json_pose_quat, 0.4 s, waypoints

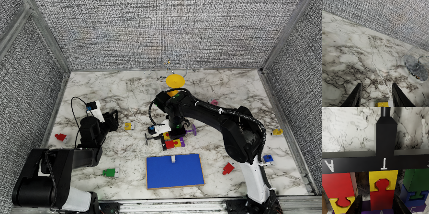R 309 -20 41, -1 0 -100, 98 17 -1, 43. L 383 258 105, 92 -21 -32, -5 -90 43, 43. Camera -92 49 844, 57 -1 -82, -2 -100 0
{"right": {"position": [0.309, -0.020, 0.041], "rotation": [0.002, -0.643, -0.766, 0.002], "gripper": 0.043}, "left": {"position": [0.383, 0.258, 0.105], "rotation": [0.196, 0.807, 0.100, 0.548], "gripper": 0.043}}

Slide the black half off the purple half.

{"right": {"position": [0.310, -0.019, 0.034], "rotation": [0.003, -0.642, -0.767, 0.001]}, "left": {"gripper": 0.042}}
